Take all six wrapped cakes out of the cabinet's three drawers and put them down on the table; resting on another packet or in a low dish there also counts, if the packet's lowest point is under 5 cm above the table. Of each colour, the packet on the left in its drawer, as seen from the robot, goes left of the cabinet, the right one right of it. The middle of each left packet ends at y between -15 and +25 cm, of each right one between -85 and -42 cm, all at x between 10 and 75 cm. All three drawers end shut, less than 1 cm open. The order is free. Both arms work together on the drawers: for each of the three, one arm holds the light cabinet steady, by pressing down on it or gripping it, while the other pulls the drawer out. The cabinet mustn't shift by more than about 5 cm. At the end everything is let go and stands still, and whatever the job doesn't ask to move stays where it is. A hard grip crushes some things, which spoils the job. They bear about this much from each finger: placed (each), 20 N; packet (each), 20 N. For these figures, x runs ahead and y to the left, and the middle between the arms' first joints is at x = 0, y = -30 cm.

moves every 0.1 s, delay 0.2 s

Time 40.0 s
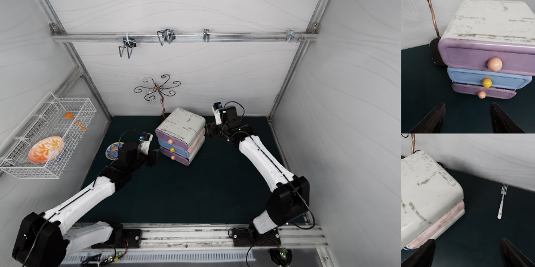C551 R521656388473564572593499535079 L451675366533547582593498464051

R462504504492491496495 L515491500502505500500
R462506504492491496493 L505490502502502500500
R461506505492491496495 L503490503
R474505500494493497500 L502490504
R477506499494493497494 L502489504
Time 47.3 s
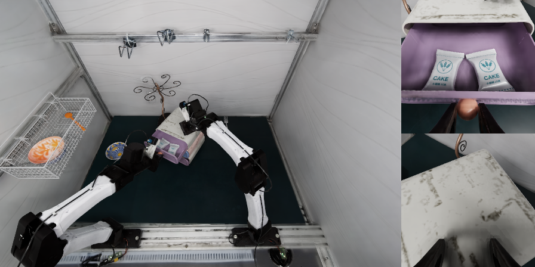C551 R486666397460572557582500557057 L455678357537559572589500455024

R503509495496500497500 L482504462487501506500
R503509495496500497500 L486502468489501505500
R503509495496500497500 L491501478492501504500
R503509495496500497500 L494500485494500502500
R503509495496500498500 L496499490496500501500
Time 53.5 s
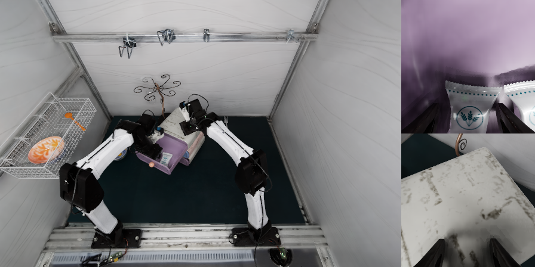C551 R486666396461573556582500558057 L446684362510598517589499454065

R502509497497500498500 L501496500
R502509497497500498500 L501496500
R502509497497500498500 L501496500
R502509497497500498500 L500496500
R502509497497500498500 L500496499
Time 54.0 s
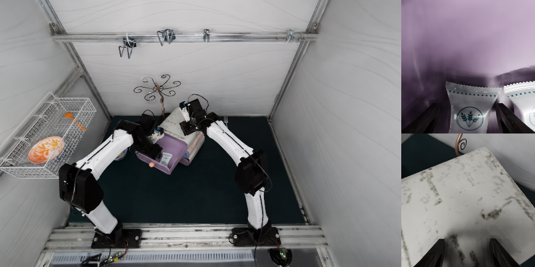C551 R486666396461573556582500558057 L446684362510598518589499454065

R502509497497500498500 L500496499
R503509498497501498500 L500497500
R502509497497500498500
R502509497497500498500
R502509497497500498500
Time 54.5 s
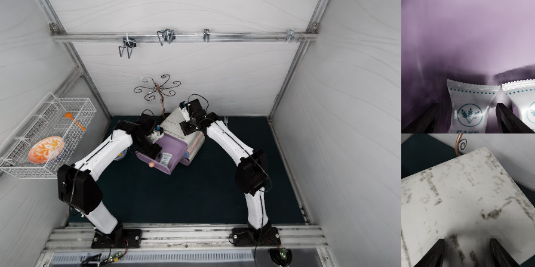C551 R486666396461573556582500558057 L446683362511597519589499454065

R502509497497500498500 L501500500500500500490
R502509497497500498500 L501500500500500500490
R502509497497500498500 L501500500500500500484
R502509497497500498500 L501500500500500500489
R502509497497501498500 L501500500500500500494
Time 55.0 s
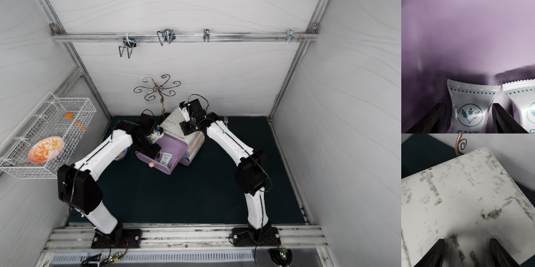C551 R486666396461573556582500558057 L446683362511597519589499454053

R502509497497500498500
R502509497497500498500
R502509497497500498500
R502509497497500498500 L500500500500500500490
R502509497497500498500 L500500500500500500490
R502509497497500498500 L500500500500500500495
R502509497497500498500
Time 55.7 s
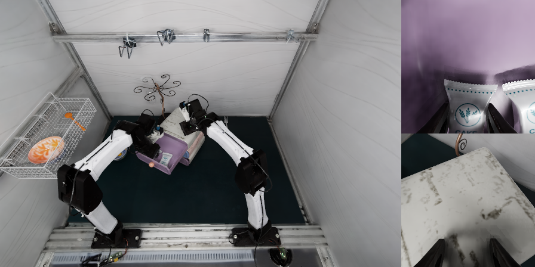C551 R486666396461573556582500558057 L446683362511597519589499454039

R502509497497500498500
R502509497497500498500
R502509497497500498500
R502509497497500498500
R502509497497500498500
R502509497497500498500
R502509497497500498500 L500500500500500500504
R502509497497500498500
R502509497497501498500 L500500500500500500495
R502509497497501498500 L500500500500500500493
R502509497497500498500 L500500500500500501495
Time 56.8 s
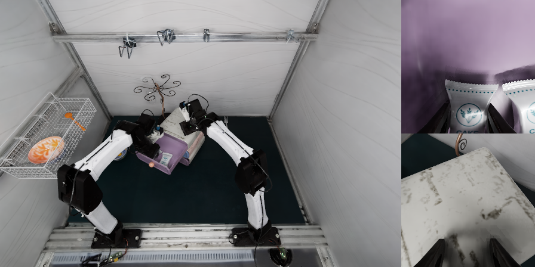C551 R486666396461573556582500558057 L446683362511597519589499454039

R502509497497500498500
R502509497497500498500
R502509497497500498500
R502509497497500498500 L499500500500500500507
R502509497497500498500
R502509497497500498500
R502509497497500498500
R503487498497500498500 L501486501502500499500
R503466498497500498500 L501473502504500498500
R509462501498502499500 L501459503506500497500
R514460507503505502500 L501452503507500496500
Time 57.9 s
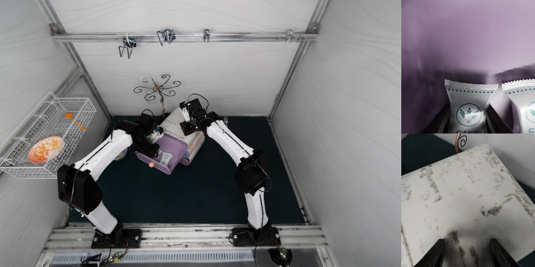C551 R487666395463576553582500558057 L446682362511597520589499454036

R519465508504506503500 L500453500506500497500
R526470512506508505500 L491458501505500497500
R533470518508511506500 L482463503504499497500
R539472518509512507500 L470476507
R540463518511513508500 L464486510500499499500
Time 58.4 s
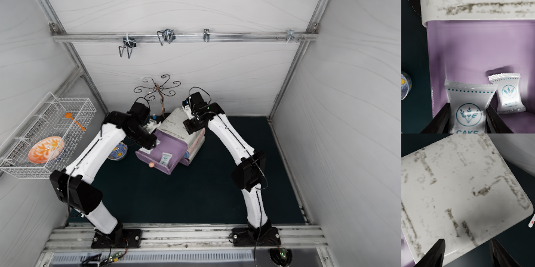C551 R494663391470584545583500555057 L446665365514595529589500455036

R538456518514513509500 L463498513498500500500
R536454520515513509500 L465504515497501500500
R537458519514512508500 L468513520496501500500
R538461521514513507500 L470518522497501500500
R539464519513513507500 L475523525497500500500
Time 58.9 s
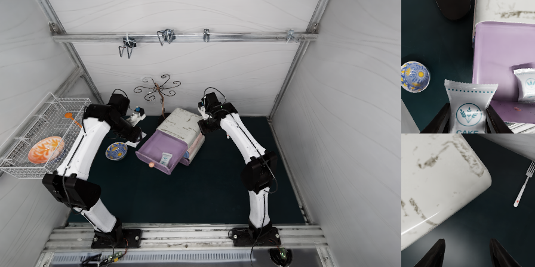C551 R513665392479588543590500544057 L430659369513594531592500461036

R539465518513513506500 L478525528497498499500
R539465518513512506500 L483529532498496499500
R539464519514512505500 L485532534499495500500
R540465519514512505500 L488534533499494500500
R540466518514512504500 L489536533499493500500
